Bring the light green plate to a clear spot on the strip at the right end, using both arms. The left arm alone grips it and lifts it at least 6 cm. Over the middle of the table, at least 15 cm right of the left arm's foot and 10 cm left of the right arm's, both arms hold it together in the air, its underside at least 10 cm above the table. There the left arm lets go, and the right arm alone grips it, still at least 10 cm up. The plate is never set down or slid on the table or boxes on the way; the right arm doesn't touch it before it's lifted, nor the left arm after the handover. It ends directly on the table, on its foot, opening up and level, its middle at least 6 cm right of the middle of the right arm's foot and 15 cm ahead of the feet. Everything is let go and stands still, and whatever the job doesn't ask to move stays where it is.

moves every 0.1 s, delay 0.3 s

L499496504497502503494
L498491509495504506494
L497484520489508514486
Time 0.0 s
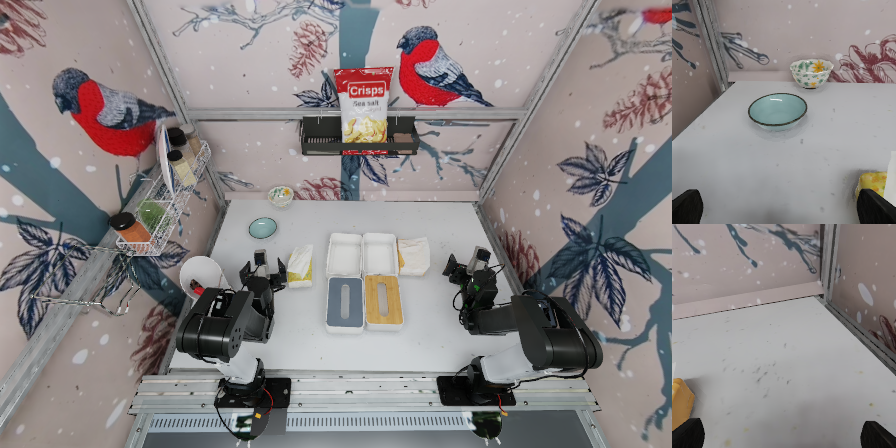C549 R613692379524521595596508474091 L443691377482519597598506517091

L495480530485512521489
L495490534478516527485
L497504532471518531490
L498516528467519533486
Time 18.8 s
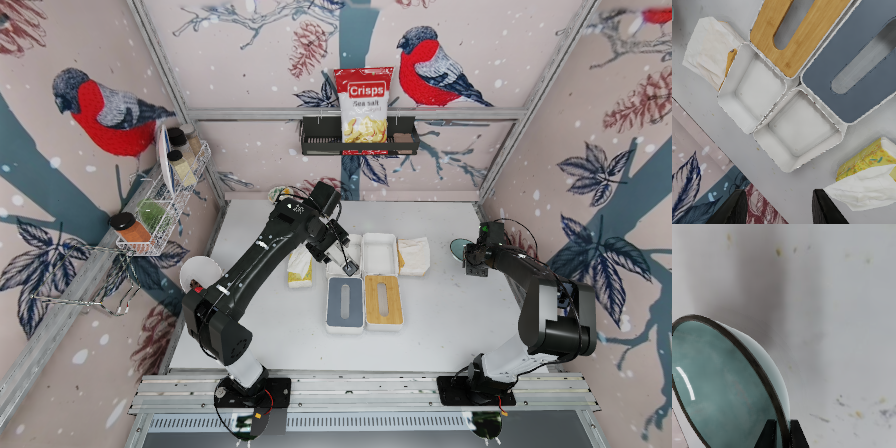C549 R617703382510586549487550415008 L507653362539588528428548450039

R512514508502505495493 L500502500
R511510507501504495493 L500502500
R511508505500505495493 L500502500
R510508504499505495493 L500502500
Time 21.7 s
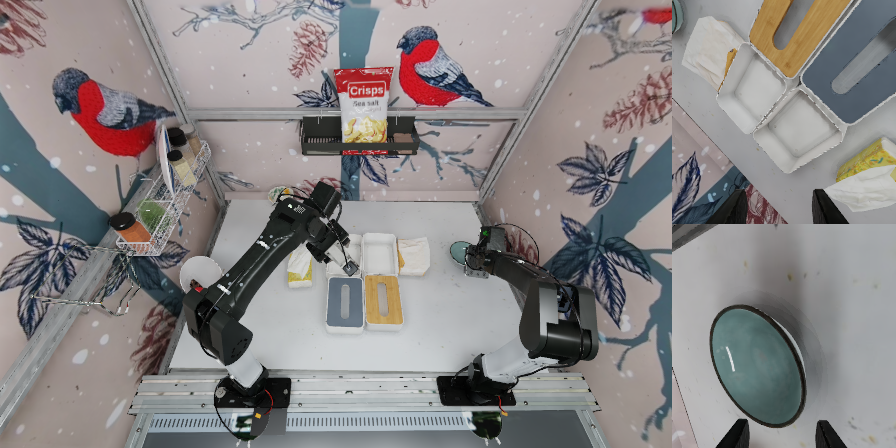C549 R620700382518581555486558420040 L507653363539588527428548450039

R494495490497499501500
R496496494
R496495496
R496495497
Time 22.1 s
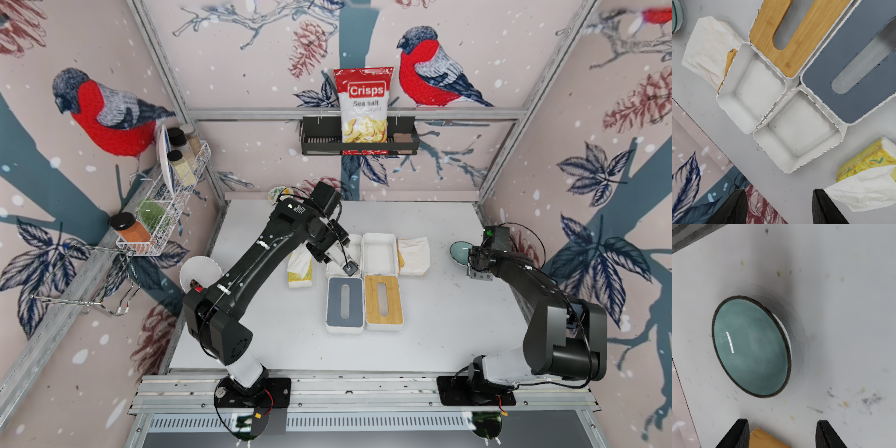C549 R618696376518584552485555418040 L507653363539588527428548450039

R496494497
R497494498
R498495499
R499498500
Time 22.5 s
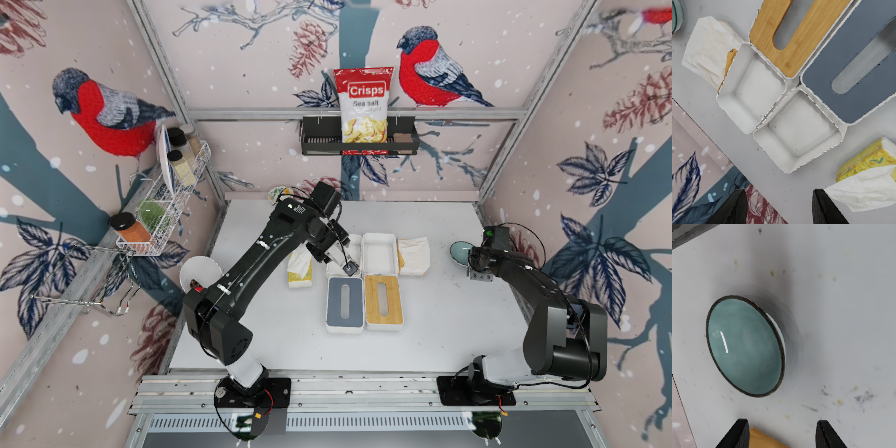C549 R618696376517584551485554417040 L507653363539588527428548450039

hold
hold
hold
hold
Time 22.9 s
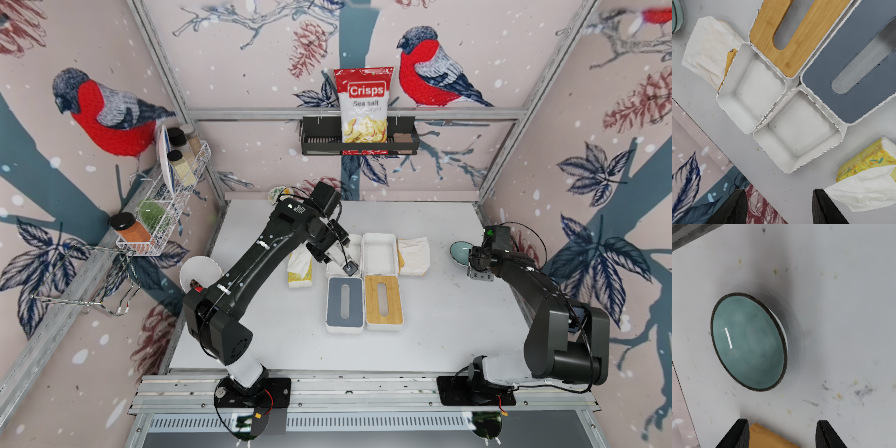C549 R617695375517584552486554417040 L507653363539588527428548450039

hold
hold
hold
hold
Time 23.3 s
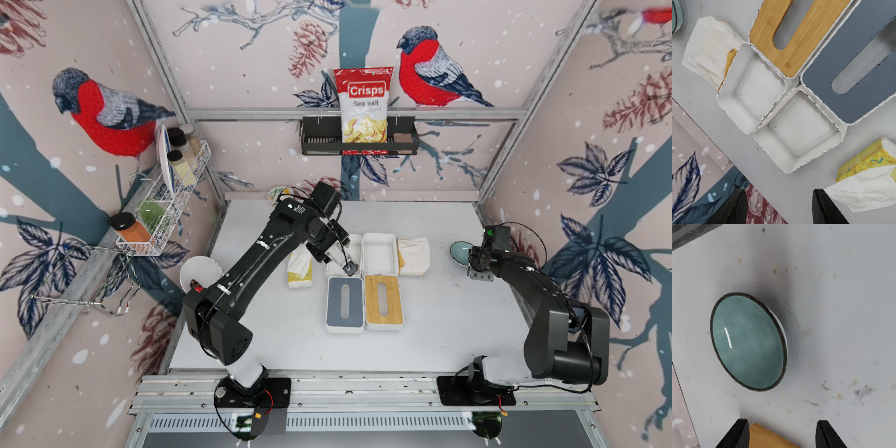C549 R617695375517584552486554417040 L507653363539588527428548450039

hold
hold
hold
hold
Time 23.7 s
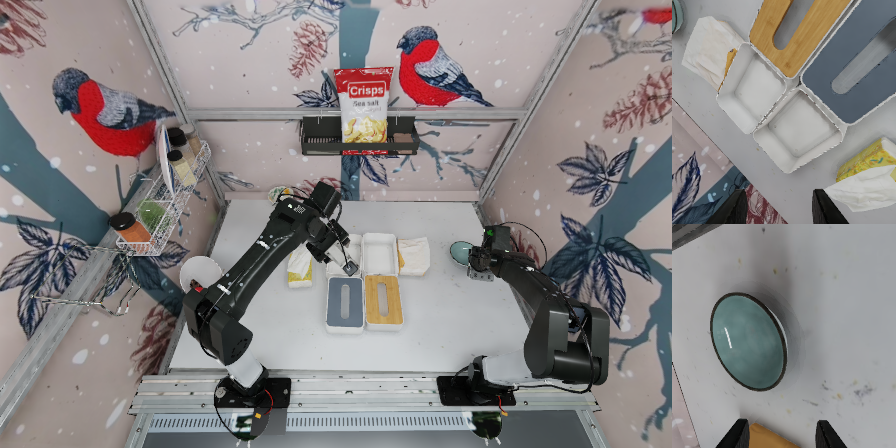C549 R617695375517584552486554417040 L507653363539588527428548450039

hold
hold
hold
hold
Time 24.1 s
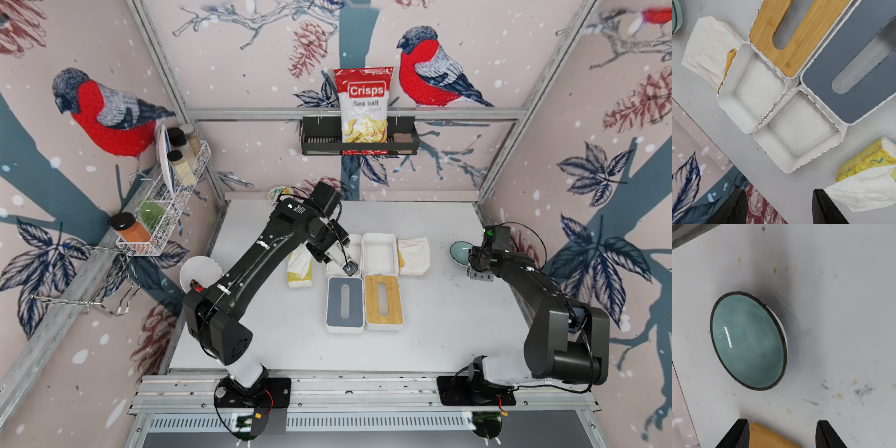C549 R617695375517584552486554417040 L507653363539588527428547450039

done
